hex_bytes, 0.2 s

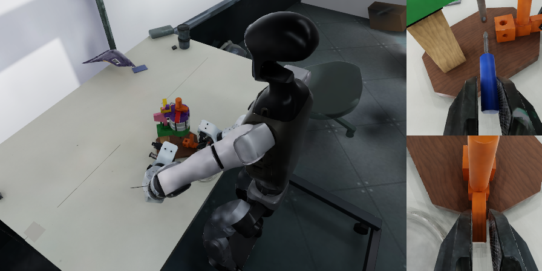R -15 797 611, -72 65 24, 32 0 95, 10. L -110 770 552, 18 47 86, 92 23 -32, 12. Camera 825, 0 77 64, 100 0 0

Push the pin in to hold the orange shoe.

8217FD82B800800800FFF800800800800800800FFF
